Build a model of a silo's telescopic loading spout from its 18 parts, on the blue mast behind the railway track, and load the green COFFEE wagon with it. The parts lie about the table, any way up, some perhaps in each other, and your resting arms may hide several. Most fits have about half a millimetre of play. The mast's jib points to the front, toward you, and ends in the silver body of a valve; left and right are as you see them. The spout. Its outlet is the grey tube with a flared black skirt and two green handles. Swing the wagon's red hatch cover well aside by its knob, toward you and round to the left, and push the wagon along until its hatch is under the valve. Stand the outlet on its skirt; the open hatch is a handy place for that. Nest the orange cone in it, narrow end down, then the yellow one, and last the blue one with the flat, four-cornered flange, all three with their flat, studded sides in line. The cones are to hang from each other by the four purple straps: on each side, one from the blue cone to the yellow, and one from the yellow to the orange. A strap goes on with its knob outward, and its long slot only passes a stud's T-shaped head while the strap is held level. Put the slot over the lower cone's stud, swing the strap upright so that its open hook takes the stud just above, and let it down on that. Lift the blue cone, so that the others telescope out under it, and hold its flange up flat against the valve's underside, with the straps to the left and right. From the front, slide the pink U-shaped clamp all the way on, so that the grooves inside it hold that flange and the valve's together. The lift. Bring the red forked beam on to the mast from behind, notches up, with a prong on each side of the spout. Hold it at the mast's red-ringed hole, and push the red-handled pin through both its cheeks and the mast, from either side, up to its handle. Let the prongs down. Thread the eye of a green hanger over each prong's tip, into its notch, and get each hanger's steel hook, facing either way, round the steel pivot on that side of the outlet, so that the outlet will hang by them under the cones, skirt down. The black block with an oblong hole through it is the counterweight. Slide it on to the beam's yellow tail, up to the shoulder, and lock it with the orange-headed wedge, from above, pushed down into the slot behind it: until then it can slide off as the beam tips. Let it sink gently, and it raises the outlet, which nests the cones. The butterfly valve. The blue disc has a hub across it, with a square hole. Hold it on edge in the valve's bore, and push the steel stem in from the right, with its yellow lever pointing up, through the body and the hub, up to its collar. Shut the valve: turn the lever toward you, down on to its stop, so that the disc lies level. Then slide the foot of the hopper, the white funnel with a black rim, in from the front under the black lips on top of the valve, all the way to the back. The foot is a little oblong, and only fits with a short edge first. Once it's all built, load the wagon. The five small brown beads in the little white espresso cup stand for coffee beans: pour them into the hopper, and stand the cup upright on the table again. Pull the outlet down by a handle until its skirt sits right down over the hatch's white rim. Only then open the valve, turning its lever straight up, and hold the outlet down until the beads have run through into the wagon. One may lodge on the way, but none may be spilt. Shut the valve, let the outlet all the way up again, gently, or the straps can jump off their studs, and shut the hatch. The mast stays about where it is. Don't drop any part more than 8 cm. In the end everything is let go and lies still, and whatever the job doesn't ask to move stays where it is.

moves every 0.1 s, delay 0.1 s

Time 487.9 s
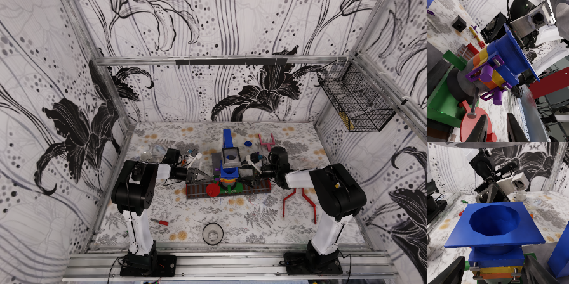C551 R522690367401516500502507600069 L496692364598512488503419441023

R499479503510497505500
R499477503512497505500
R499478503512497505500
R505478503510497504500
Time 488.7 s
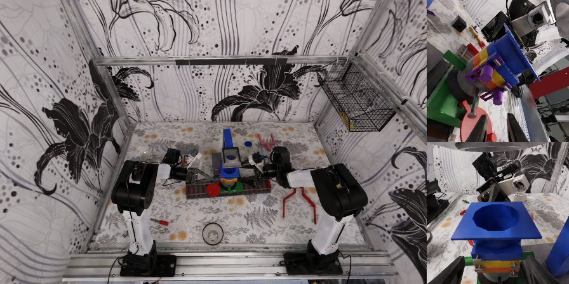C551 R524688367401514499500503600070 L496692364598512488503419441023

R512488500
R512489501
R511489501
R510489501
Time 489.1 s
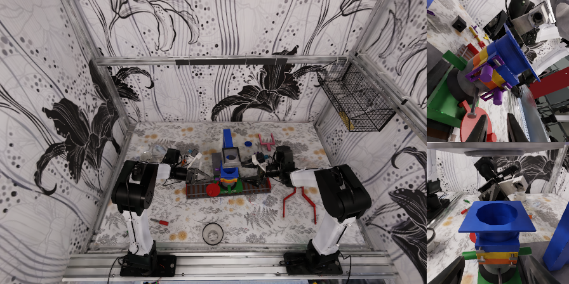C551 R528687367401514499499502600070 L496692364598512488503419441023

R509489500
R507489500
R505489500
R503489501
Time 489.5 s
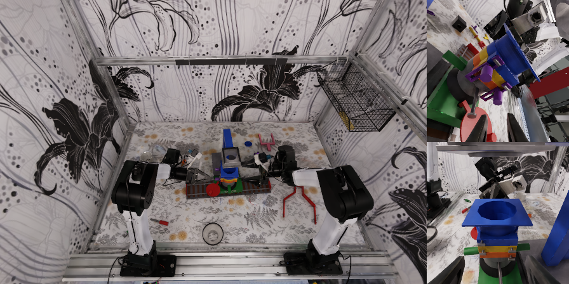C551 R530687367401514499499502600070 L496692364598512488503419441023

R502489501
R502489502
R502489502
R502490502
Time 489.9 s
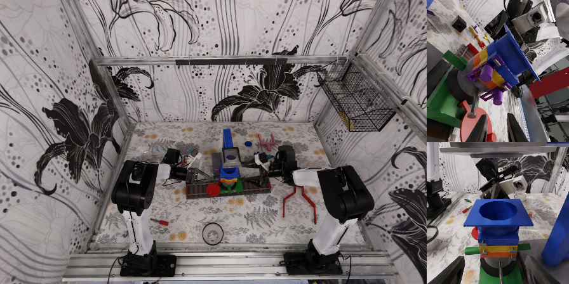C551 R530686367401514499499502600070 L496692364598512488503419441023

R501494501
hold
hold
hold
